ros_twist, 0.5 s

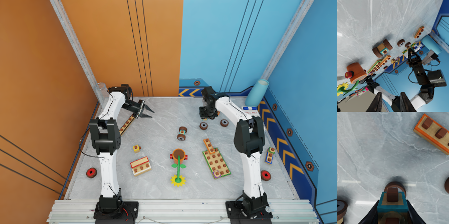R 492 -166 85, 30 4 -95, 4 -100 -2, 31. L 441 158 178, 1 -81 -58, 72 -40 57, 26. Camera -135 58 871, 65 1 -76, 0 -100 -1

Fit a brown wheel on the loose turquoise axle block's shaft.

right_twist: {linear: {x: 0.001, y: -0.005, z: 0.001}, angular: {x: -0.01, y: -0.01, z: 0.01}}
right_gripper: {position: 0.000}
left_twist: {linear: {x: 0.000, y: 0.000, z: 0.000}, angular: {x: 0.00, y: 0.00, z: 0.00}}
left_gripper: {position: 0.027}
